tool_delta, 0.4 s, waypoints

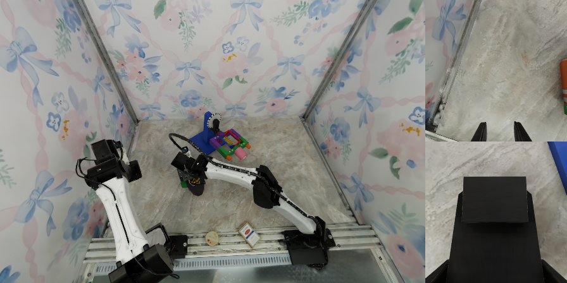R -108 791 441, -22 83 50, 91 0 40, 77. L -314 614 326, -19 87 46, 92 -1 38, 25. Camera 859, 1 78 62, 100 -1 0

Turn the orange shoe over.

R505506472501500500459 L500500500500500500499
